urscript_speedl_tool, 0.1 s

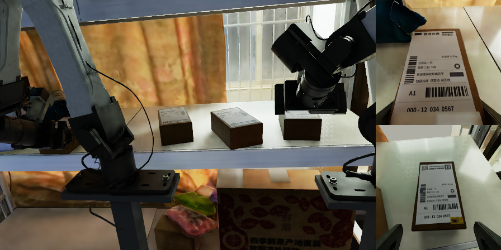R 254 208 608, 19 58 79, 97 0 -23, 92. L -372 256 661, 13 51 85, 99 0 -15, 87. Camera 296, -3 35 94, 100 8 0

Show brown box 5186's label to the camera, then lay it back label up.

speedl(in_tool([0.000, 0.000, 0.000, 0.00, 0.00, 0.00]), a=5) # right
rq_move(0) # right
speedl(in_tool([0.004, -0.006, -0.002, 0.02, 0.01, 0.02]), a=5) # left
rq_move(34) # left
